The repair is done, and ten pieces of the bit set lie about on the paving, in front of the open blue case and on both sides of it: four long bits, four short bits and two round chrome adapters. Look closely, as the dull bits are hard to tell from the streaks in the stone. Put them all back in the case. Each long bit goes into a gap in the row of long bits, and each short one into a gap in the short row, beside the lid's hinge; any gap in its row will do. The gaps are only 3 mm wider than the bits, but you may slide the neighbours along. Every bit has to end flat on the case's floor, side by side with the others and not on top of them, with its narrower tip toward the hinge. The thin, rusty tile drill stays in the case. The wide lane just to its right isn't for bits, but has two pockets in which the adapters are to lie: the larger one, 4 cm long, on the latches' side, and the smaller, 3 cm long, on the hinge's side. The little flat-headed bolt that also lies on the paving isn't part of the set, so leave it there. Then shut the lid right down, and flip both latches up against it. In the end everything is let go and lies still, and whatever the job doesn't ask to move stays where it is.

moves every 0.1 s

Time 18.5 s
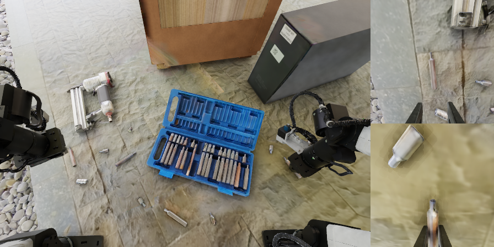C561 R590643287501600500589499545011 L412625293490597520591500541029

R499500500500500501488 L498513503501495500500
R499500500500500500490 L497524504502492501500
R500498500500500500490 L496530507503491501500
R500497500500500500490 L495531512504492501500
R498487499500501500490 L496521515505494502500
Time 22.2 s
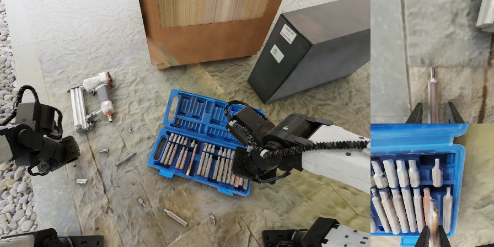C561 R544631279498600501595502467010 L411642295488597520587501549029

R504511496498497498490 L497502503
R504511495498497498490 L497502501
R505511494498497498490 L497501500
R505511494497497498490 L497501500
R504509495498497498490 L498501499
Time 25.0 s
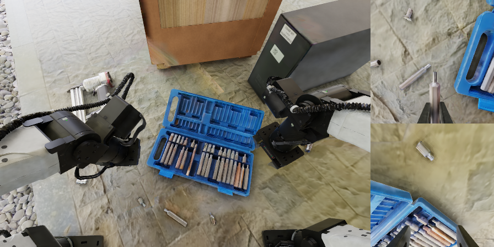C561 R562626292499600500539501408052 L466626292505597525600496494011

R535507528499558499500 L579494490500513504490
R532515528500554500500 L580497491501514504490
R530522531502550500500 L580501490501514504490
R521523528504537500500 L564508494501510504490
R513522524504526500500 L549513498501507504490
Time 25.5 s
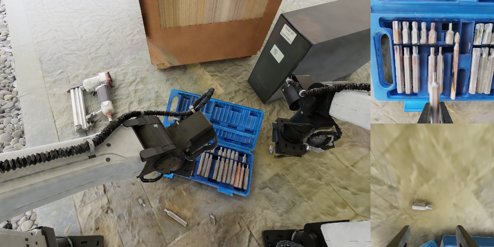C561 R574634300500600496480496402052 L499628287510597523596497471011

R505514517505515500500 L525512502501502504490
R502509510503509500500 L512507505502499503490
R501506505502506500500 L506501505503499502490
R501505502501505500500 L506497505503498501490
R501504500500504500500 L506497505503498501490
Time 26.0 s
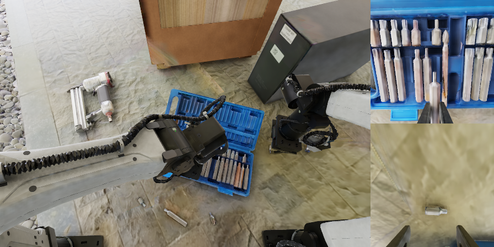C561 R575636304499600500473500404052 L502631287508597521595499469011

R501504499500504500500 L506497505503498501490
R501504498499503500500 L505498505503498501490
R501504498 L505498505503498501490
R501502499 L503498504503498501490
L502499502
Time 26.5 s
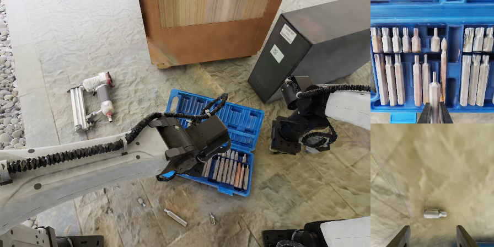C561 R575637304499600500471499404052 L503631289508597523596500471011

hold
hold
hold
hold
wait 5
R501503498 L499502501
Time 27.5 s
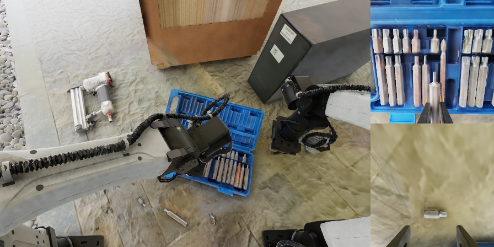C561 R575637303499600500470499404052 L504631289507597525596500471011

R502507496 L500505503499501501490
R503510496 L500508506
R502510498 L501510508
R501509502 L501509507
R500509504 L502507508
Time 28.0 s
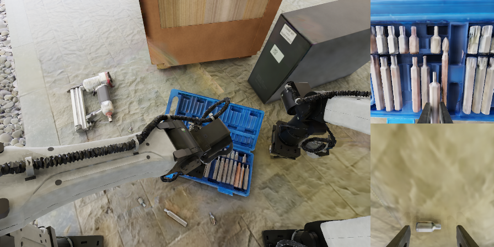C561 R576641301499600498469498405052 L504634289504597523596503471011

R500507505 L504504509
R500505505 L504503509
R500503505 L504502509
R500501504 L503500508
R500501502 L503500508
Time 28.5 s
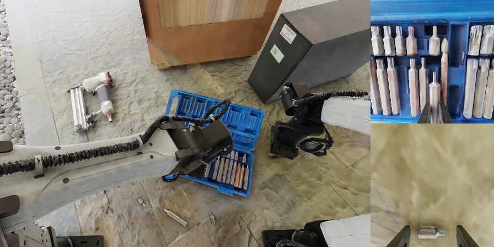C561 R576643302499600499469499405052 L504635289504597523595503470011

R500500502 L503499508
L503499508
L502500507
L502500504
L502500501
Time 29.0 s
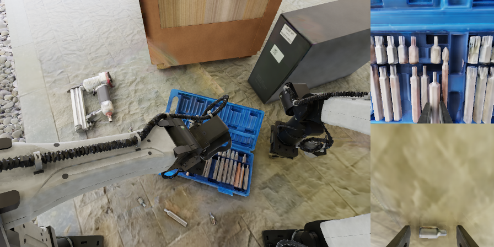C561 R576643302499600499470499405052 L504635291506597524595502470011

hold
hold
L500501498
hold
hold
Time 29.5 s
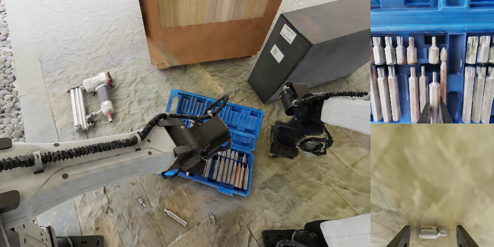C561 R576643302499600499470499404052 L505635291507597524595501470011

hold
R500500501501501500465 L499500499500500500514
R500499501501501500465 L499500499500500500505
R500500500500501500481
R500500500500501500490 L499500499
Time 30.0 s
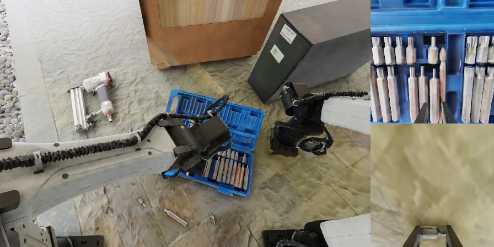C561 R576643302499600500470499404029 L505635291507597524595501470016

R500498500500501500490
R500497500500500500490 L499499499
R500489500500498500490 L499495499
R499480500500496500490 L499491499
R496470498500481500490 L497483497499506501500
R493461497501466500490 L494476496499511501500
R490459493501450500490 L490473492500523500500
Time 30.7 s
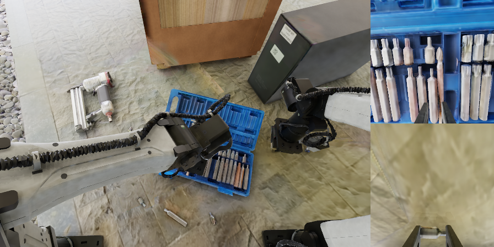C561 R575638303499600500487500401029 L505634291508597523593501464016

R487460490500440499490 L483471487500532500500
R486466488499434499490 L477474482500541499519
R486470487498431499490 L474482479500547500519
R488474488499430499490 L473489476499551501511
R488475489500428499490 L475492476499553500500
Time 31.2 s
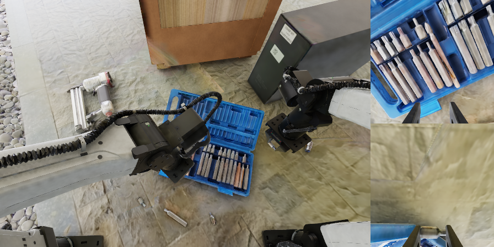C561 R571630301499600498560499420029 L496628286517597516566501425034

R487477490501428500490 L477491475500554499500
R487478491501428500490 L476491474500555498500
R487481492502428500490 L474493471500556498500
R486482493502428500490 L471495468499556499500
R486484493502428501490 L468499465498557500500
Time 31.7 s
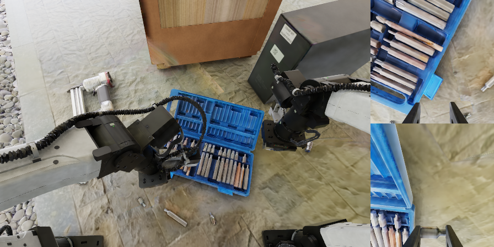C561 R566628298500600497600500492029 L488626279525597504509502400034

R485486493502428501490 L466501463497558500500
R484489492503428501490 L464506461497558500500
R482490491503428501490 L462509459496558500500
R480495490503430501490 L464514460496553500500
R478500489502433500490 L467518463496548500500
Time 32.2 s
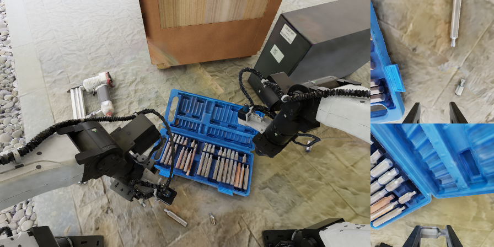C561 R559627295501600497572502569029 L476632270520597488447501415034

R480507490502443500490 L475518470496536500500
R480509494503453501490 L482515476496525499500
R487508499503469502490 L490508484496515498500
R491506502503481502490 L495504489497508498500
R494503503503489502490 L498500492497504498500
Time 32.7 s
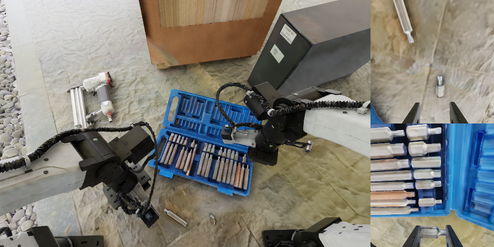C561 R554631293501600498535502594029 L471637265516597483427500432034

R495502502502493501490 L498500491497502498500
R496501500501496501490 L497500491496501499500
R496500500501497501490 L497500490496501499500
R496500500501497501490 L497499492496500499500
R496500500501497501490 L497498494
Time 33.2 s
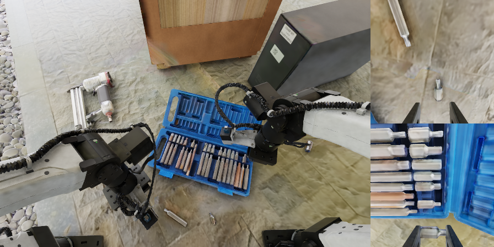C561 R554631293501600499531501595028 L471637264517597481425500433034

R497500499 L498498495
R498500499 L498498496
L497498496
L497499497
L497500497
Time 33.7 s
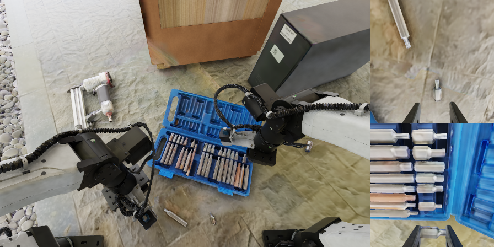C561 R554631293501600499530501595028 L471637263518596480426500433034

L498500498
hold
hold
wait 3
R500500499 L500504499500499501500
R499502498 L500508496500498501500
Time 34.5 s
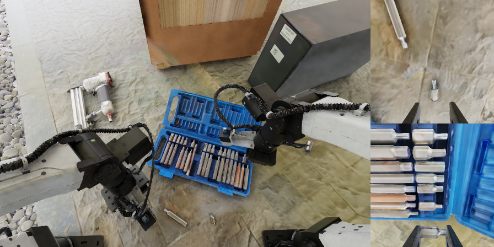C561 R554632293501600499530501596028 L470637262517596479426498433034

R498504497 L500512496500497501500
R497505498500500500490 L502514498501496501500
R498505500 L507513503503497499500
R498504501 L510513506504498498500
R499505502 L510512508504498498500
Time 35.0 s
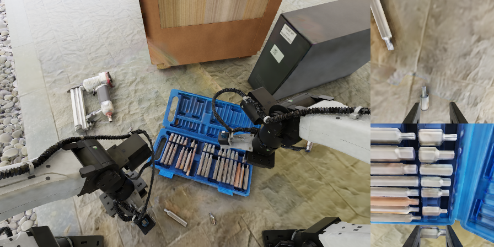C561 R553633292501600499528501596028 L469640260516596477428495431034

R499504502501501500490 L510511509504499498500
R499504502 L509510508504499498500
R499503501 L507508507503500498500
R500502501 L506507506
L506506506
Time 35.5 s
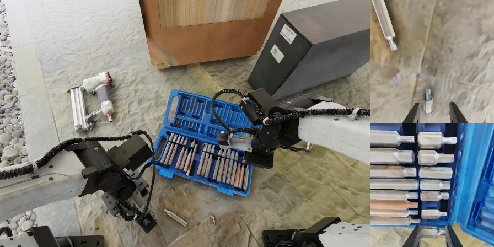C561 R552634292500600500528500596028 L469641261517596479428497430034

L506506505
L506506505
L505505504
L503504503
L502502502
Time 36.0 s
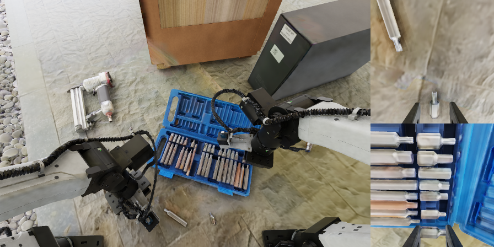C561 R552634292500600500528500596028 L471643262518596480428499431034

hold
hold
hold
hold
R500501499499500500514 L498500500500500501466
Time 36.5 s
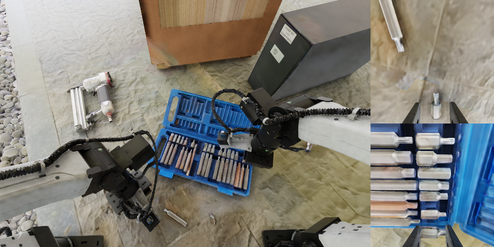C561 R552634292500600500529500596030 L471643262518596481428500430024

R500501499499500500508 L499500500500500501466
R500500500500500500505 L499500500500500501486
R500500500 L499500500500500501491
R500499500 L499498500500500501491
R500498500 L499496500500500500491
R500490500 L501487501500498500491
R501483500 L503478502500495501491
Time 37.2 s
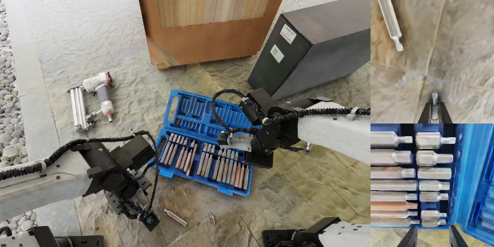C561 R552634292500600500529500596036 L471643262517597481429499430010

R512477503500514500500 L517466510501479501491
R523470506500527500500 L530456518503464501491
R537471510501543500500 L542455526503449501491
R545474510501552500500 L545459529502440501491
R550479510501557500500 L547468532500434502491
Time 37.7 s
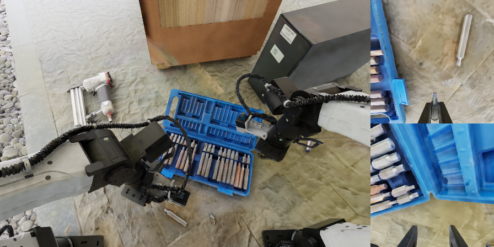C561 R565630296501600498566501575036 L486629270524597494466503406010

R552482511501559500500 L548478534498432503491
R554484513502559500500 L549486536498431503491
R555486514502559500500 L551488538499430502491
R557492514501558500500 L552491539501430500491
R558497514499557500500 L552493540501430499491
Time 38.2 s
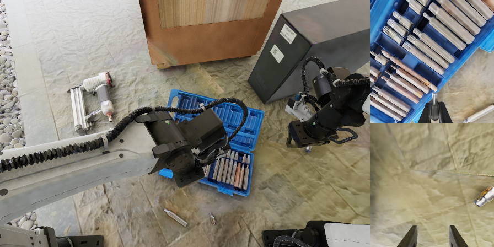C561 R589627301500600500600500506036 L509626283519598509543500410010

R557506515499554501500 L550500538502431498491
R556510517500552500500 L548504537503432498491
R542514516502539500500 L536510532503442499491
R531516517503528499500 L526513528503452500491
R517510515504516498500 L509510520503468501491
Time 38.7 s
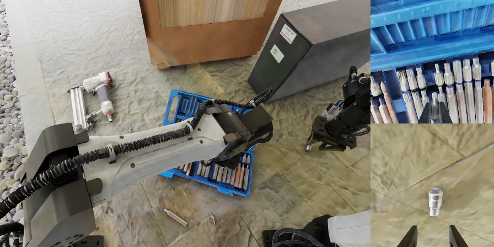C561 R607635303498600495588499453036 L528632294510597520591499458010

R509505514505508498500 L501504515503480501491
R505499512505504498500 L497498510503489501491
R504498509504502499500 L499495509503494500491
R502498507 L500495509503496500491
R502498505 L500496508503497501491
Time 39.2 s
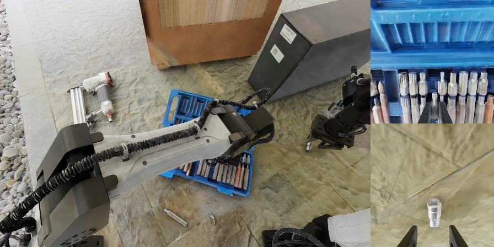C561 R608636305499600498586500448036 L527633295507597521595500469010

R502498505 L500496508503498501491
R501498505 L500496508503498501491
R501498504 L499497507503499501491
R501498504 L498499504
R501498503 L498500502
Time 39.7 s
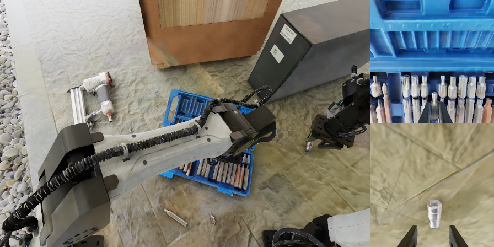C561 R608636305499600499586500448036 L528632297506597524596501470010

R501498503
R501498503
R501498503
R501498502
hold
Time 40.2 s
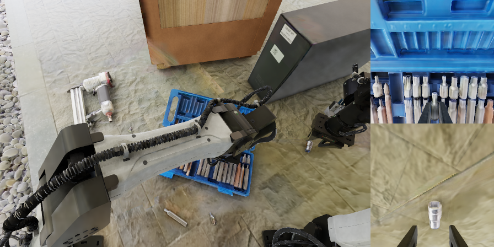C561 R608635306500600500586500448036 L527632297506597524596502470010

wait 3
R500505498499499500500 L501502502
R500509497 L502503505
R500514497498498500500 L502505507
R500518496498497501500 L503506508
R499520494498497501500 L502505508
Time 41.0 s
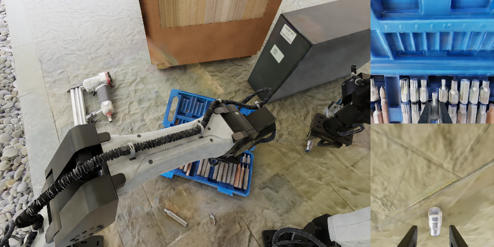C561 R609638307500600500585500448036 L528634297505597524596502471010

R498519493498498501500 L502504509
R498516494499497500500 L502502509
R498513496499497500500 L502500508
R498510496499497500500 L503499507
R497509494499497500500 L503499506
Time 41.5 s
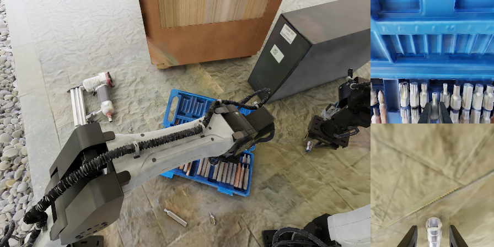C561 R609641308500600501585500448036 L528635298504597524596503471010

R497508493498497501500 L502499506
R496507492498497501500 L502499506
R496506492498497501500 L501499505
R497506492498497501500 L502499504
R497505493498497501500 L503499502
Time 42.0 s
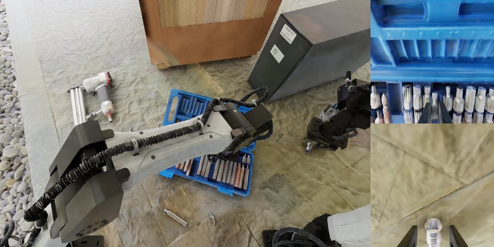C561 R609642307500600500586500449036 L527635299504597524595503470010

R498503496 L504499501
R499501498 L503500500
L503500500
L502500500
hold
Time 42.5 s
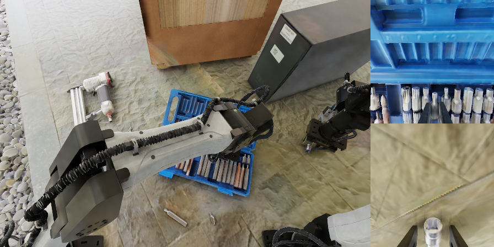C561 R609643306500600499587500450036 L528635300505597524595503470010

hold
hold
R500500500500501500471 L501501499499500499514
R500500500500501500471 L500500499499500499506
R500499501500501499486 L500501499
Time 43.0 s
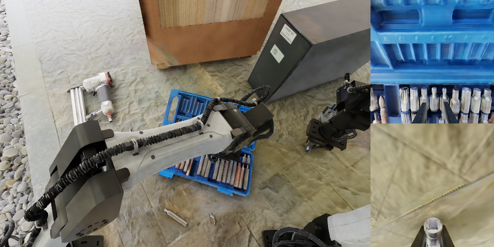C561 R609643306499600499587500450016 L528635300506597524595501470018

R501500500500501499492
R501498500500500499492 L498499499
R500497500500500500492 L498498499
R499487500 L496489499499498501500
R498478500 L493480500499496501500
R477466496500498500490 L474476500497481501500
R457454492500497499490 L453476499494465502500
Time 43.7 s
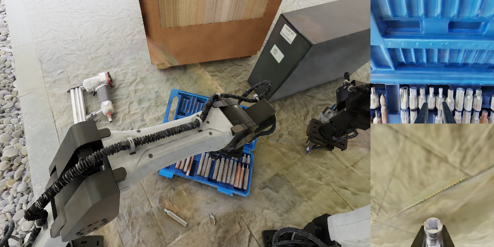C561 R606640305499600498587500451016 L528633301507597524597499476016

R434450488502495499490 L430479497492451503500
R422455482501496499490 L417475495492442502500
R418470473498498500490 L413473493493439499519
R419481468495500501490 L414474492493438498519
R420487468495502500490 L414480490493439497511
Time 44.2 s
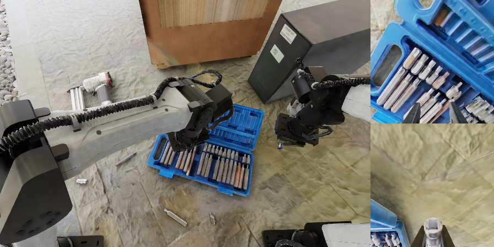C561 R573628302499600501594501466016 L499630303493599514590501543034

R421488470497503500490 L415485489494440496500
R422489472498504500490 L414490487494442496500
R423490474499505500490 L418491489496443495500
R422491478500506499490 L422494493498445493500
R420494483500506499490 L424498494500447493500
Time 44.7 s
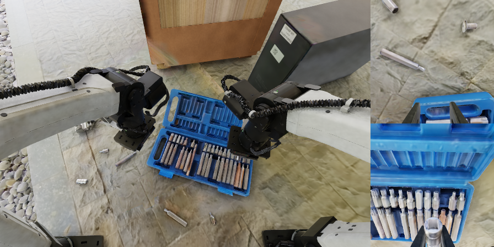C561 R539627292499600500596501474016 L464630302491600499539504592034

R421500483499505499490 L426505494501450493500
R423503483499505499490 L428511495501452493500
R437505487500505499490 L444516496502462494500
R449507490500505500490 L459518497503471495500
R471505495501506500490 L482512497503483497500
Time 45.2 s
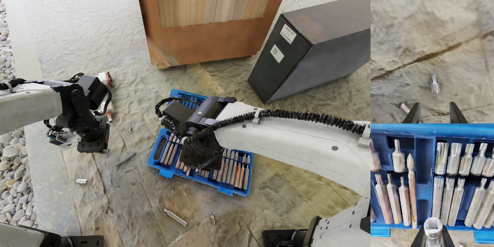C561 R512632285501600498597498476016 L437638302497600495486504599034

R483503500501506500490 L495505498503491497500
R490498503502504501490 L501499498503495498500
R491496504502503501490 L500498495501496499500
R492495503502502501490 L499497492500497500500
R492495503 L499496492
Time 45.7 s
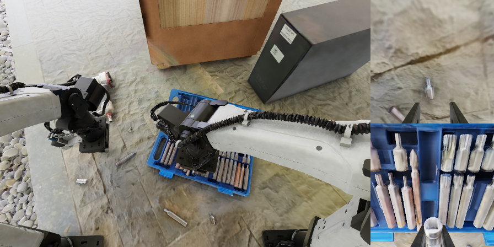C561 R511633284501600497596498472016 L437639303500600499483501599034

R492495503 L498496491
R492495503 L498496490
R494496502 L499495491
R498498500 L499495494
L499496495
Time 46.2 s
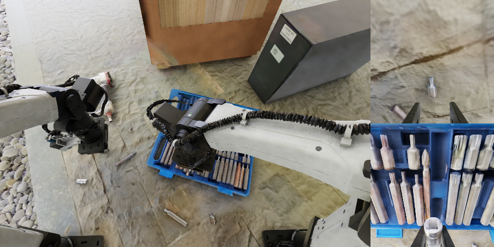C561 R508632285499600499596500471016 L437638303500600500481500598034

R502500500 L499499494
R502500500 L499501494
R502499500 L499501495
R503499500 L499500496
R503499500 L500500497
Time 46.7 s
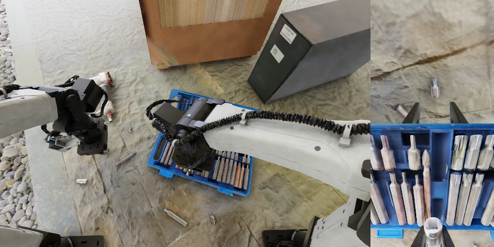C561 R508632285500600499596500471016 L437638301500600499481501598034

R503500500
R503500499
R502500499
R502500499
hold
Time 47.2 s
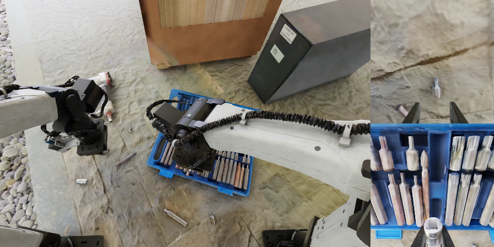C561 R509632285500600499596499471016 L437638301500600498481502598034

hold
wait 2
R502501500 L498503500500498500500
R503503500 L496506499499497500500
R505505500 L495510499500496500500
R506507500 L494512502500495500500
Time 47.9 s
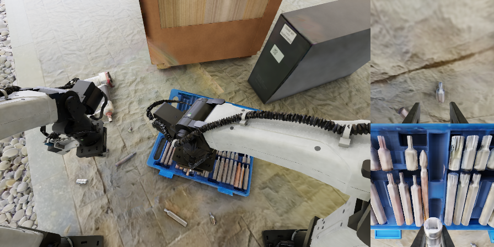C561 R509632285501600499596499471016 L436639299500600496479504598034

R506509500 L495512505501496499500
R505509501 L497512510503497499500
R502507503 L499512511503498499500
R500506504 L501512510503498499500
R499506504502500503490 L501510510503498499500
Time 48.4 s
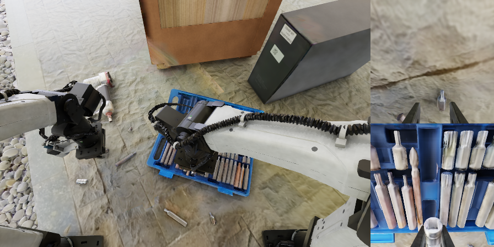C561 R510633284502600498596497471016 L435641299500600497477503597034

R499505504 L501510509
R500505504 L500509509
R499503504 L500508509
R499503504 L500508508
R499502503 L500507507
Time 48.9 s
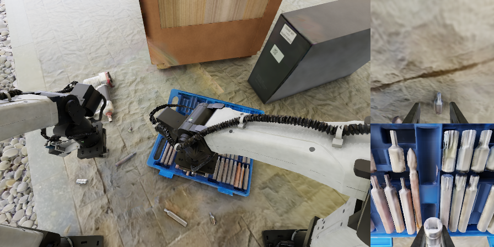C561 R511635284502600498596498471016 L435642300500600498476502597034

R498500503 L500505505
R498498503 L500502503
R499498502
R500498500
R500498500
